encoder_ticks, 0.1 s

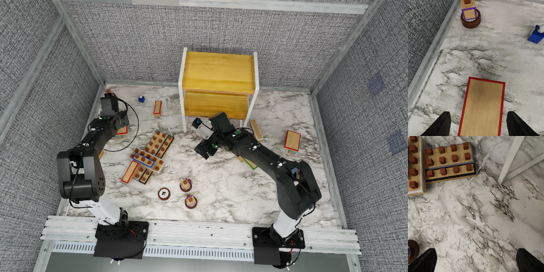R joints 37 102 75 -28 -15 -15, 340 8 128, 29 54 -79, 85 -53 -5, 85. L joints 8 101 67 -17 -13 -7, 449 401 111, 58 30 -75, 36 -93 -9, 60. Camera -91 0 981, 48 0 -88, 4 -100 2
2471,3212,2906,1732,1879,1876,85,2135,3201,2815,1855,1901,1969,60

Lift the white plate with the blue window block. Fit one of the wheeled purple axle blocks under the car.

2590,3321,3055,1656,1951,1936,85,2171,3379,2962,2060,1875,1950,61
